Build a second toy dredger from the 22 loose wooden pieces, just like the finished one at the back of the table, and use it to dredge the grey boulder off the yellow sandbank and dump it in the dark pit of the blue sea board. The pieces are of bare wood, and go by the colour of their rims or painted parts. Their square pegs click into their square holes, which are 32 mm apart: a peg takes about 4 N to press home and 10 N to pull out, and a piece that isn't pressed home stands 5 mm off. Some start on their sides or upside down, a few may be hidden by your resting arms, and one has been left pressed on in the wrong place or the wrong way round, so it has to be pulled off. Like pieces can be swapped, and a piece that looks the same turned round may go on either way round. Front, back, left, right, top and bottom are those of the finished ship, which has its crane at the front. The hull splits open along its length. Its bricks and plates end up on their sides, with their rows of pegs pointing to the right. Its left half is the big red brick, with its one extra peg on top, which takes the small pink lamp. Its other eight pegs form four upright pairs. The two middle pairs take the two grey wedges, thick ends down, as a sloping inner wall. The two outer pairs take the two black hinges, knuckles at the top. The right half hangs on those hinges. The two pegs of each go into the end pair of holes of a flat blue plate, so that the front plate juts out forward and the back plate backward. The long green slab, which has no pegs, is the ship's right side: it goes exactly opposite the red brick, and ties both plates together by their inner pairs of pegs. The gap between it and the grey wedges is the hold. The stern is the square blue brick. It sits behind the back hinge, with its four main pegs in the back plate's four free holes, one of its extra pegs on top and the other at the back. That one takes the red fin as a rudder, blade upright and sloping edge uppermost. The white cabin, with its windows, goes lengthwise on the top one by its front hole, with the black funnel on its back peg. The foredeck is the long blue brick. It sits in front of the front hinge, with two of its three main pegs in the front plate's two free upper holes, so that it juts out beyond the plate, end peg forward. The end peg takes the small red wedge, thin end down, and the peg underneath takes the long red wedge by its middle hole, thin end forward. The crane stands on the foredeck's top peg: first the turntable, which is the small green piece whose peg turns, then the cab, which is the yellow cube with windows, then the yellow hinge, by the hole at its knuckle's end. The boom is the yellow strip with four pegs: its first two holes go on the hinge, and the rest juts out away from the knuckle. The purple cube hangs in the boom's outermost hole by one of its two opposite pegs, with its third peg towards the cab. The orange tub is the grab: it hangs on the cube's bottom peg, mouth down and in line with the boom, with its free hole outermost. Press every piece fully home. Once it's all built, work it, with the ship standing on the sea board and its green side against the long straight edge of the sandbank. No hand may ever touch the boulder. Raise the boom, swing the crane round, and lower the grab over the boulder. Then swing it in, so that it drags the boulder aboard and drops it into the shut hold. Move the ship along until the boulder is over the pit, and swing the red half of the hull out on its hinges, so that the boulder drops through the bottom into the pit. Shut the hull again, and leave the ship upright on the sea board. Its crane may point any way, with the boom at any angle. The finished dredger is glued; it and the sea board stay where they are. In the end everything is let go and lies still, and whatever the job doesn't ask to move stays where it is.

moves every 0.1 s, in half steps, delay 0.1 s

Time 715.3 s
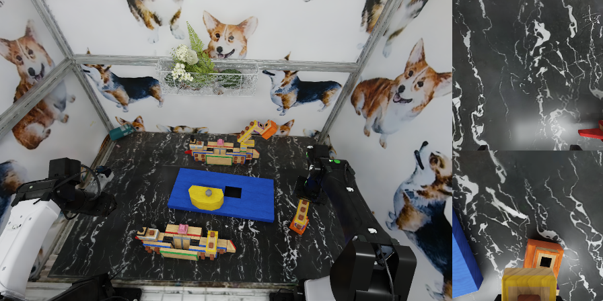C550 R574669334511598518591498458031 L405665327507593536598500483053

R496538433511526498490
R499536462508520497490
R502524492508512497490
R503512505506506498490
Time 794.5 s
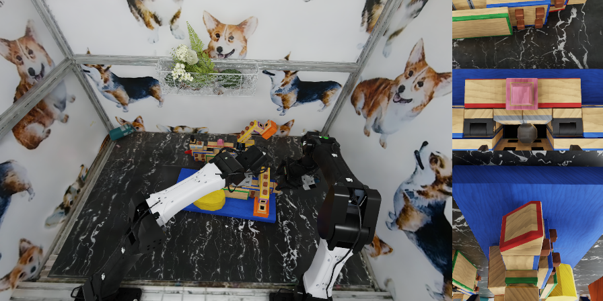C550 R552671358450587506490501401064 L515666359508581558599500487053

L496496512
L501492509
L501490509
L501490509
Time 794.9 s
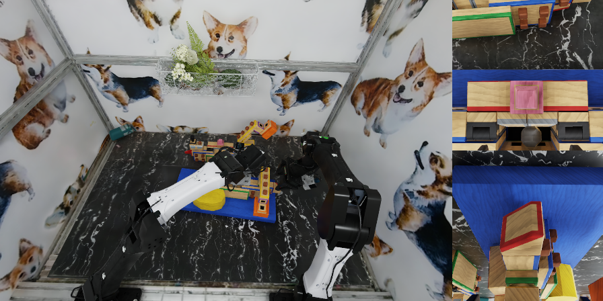C550 R552671358450587506490501401064 L515667360507582557599500487053

L500492507
L498494508
L497498507
hold
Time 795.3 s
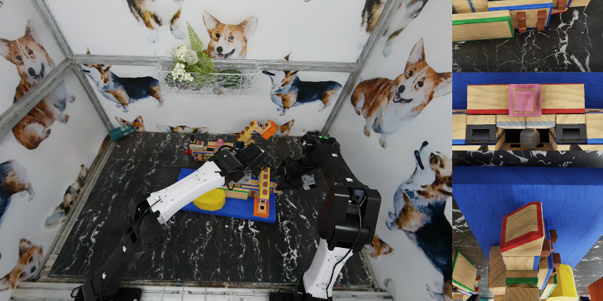C550 R552671358451587506490501401064 L515666361508582557599500486053

hold
hold
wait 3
R491522501
R484542501
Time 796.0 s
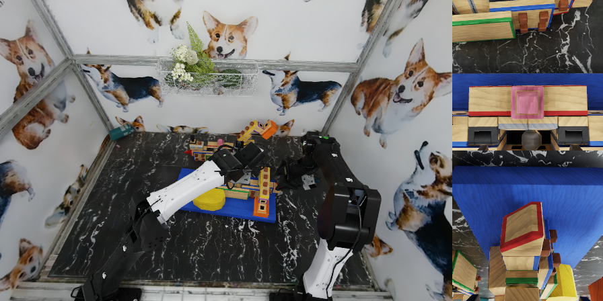C550 R552671358451587506490501401064 L514666362508582557599500487053

R483544500
R484548498
R488542503
R488546501
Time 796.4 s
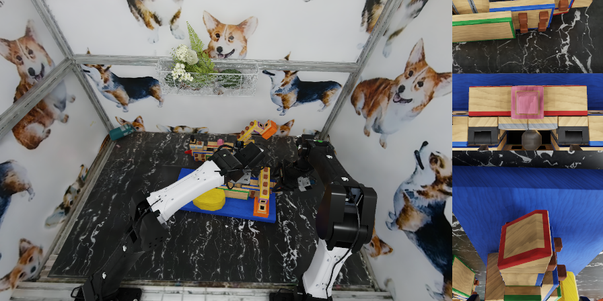C550 R550675358451587507490502400064 L514666362508582557599500487053

R488544496
R492536496
R495530496
R495528496
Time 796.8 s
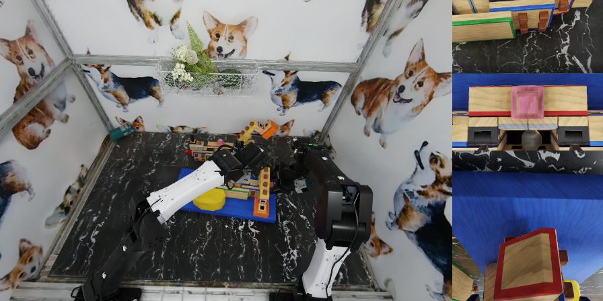C550 R548680359451587507490503401064 L514666362508582557599500487053

R493532493
R492534491
R492534491
R494528492
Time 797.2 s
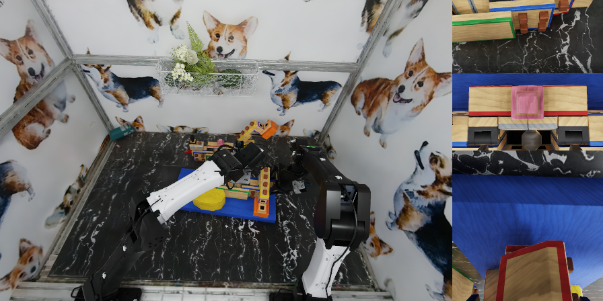C550 R547682359451587508490503401064 L514666362508582557599500487053

R496522491
R498518489
R499516488
R501516487
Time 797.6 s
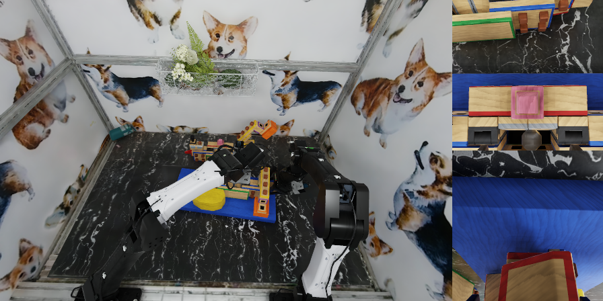C550 R547684360451587508490504401064 L514666362508582557599500487053

R500516486
R499512488
R500508493
hold
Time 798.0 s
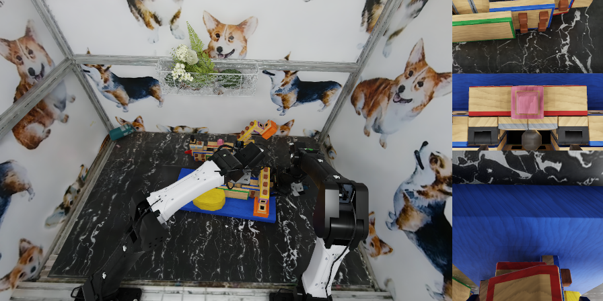C550 R546685358451587506490501401064 L514666362508582557599500487053

hold
R500500500500498500460
R500500500500498500460
R500500500500498500460
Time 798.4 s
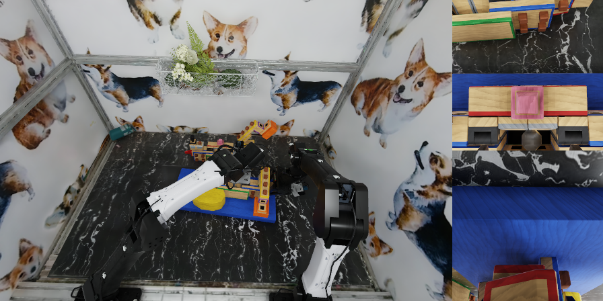C550 R546686358451587506490501401045 L514666362508582557599500487053

R500498500500500500460
R500500500500500500460
R500500500500500500460
L500518507
L500532517
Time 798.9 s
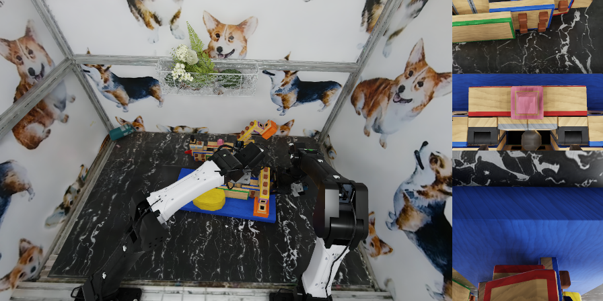C550 R546686358451587506490501401043 L515666362508581557599500487053

L498536516
L497540517
L495540518
L497542517
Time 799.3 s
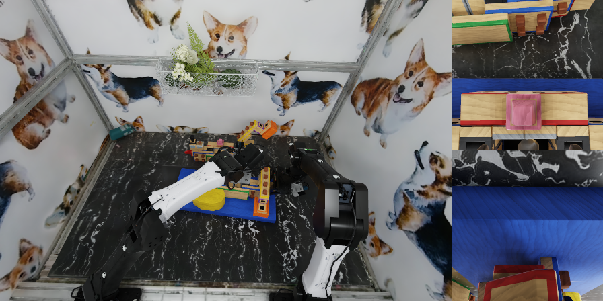C550 R546686358451587506490501401043 L515669364509581558599498487053

L495546513495500503500
L495540511495500503500
L494538509496500505500
L493536507496502505500
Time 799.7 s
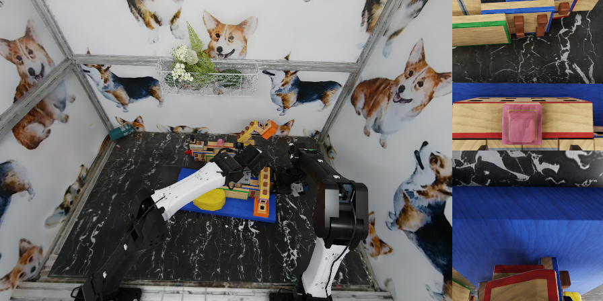C550 R546686358451587506490501401043 L516672366509581558599498487053

L491538508496502505500
L491540508496502505500
L491532508496500505500
L492526506
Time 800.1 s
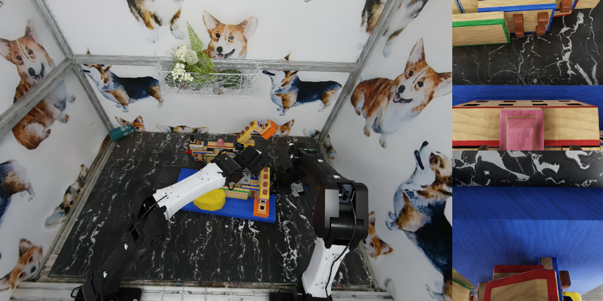C550 R546686358451587506490501401043 L516674367509581558599498487053

L492524503496500505500
L494516502
L492514503
L492512503
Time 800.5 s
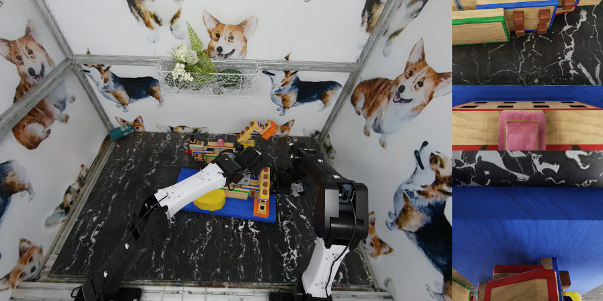C550 R546686358451587506490501401043 L516676367509581558599499487053

L492512503
L494510502
L496508498
L498506497
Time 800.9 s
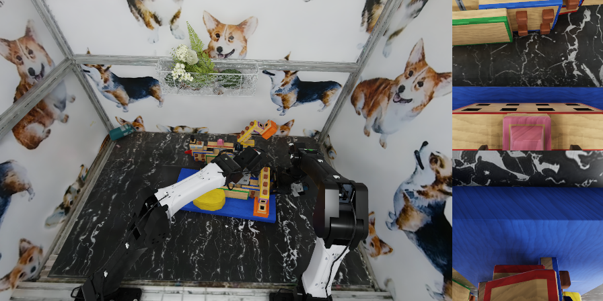C550 R546686358451587506490501401043 L515677367508581558599499487053

L499506496
L498506497
L498504497
hold
hold
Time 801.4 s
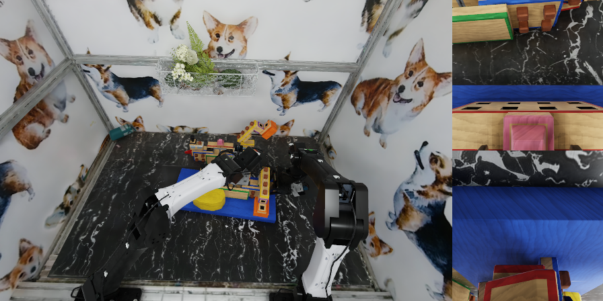C550 R546686358451587506490501401043 L515678367508582557599500487053

hold
L502498499500500500460
L502498499500500500460
L502498499500500500467
